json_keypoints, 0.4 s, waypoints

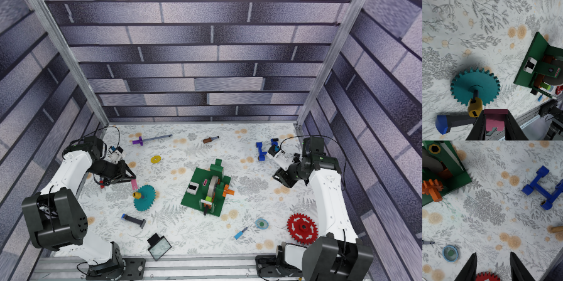R 280 -307 207, 41 28 -86, 66 -75 7, 40. L 302 287 153, 14 -51 -85, 11 -84 53, 23. Camera -115 -36 903, 63 -1 -78, -2 -100 0
{"right": {"points": [230.5, -340.6, 310.4, 260.4, -284.2, 204.5, 299.9, -328.8, 208.8]}, "left": {"points": [284.5, 348.2, 254.1, 304.0, 268.6, 163.8, 299.3, 304.7, 141.2]}}

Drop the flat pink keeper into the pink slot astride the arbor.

{"right": {"points": [230.3, -340.7, 310.4, 260.1, -284.4, 204.4, 299.8, -329.1, 208.8]}, "left": {"points": [288.8, 271.8, 244.8, 304.2, 172.5, 178.4, 315.0, 184.2, 166.4]}}
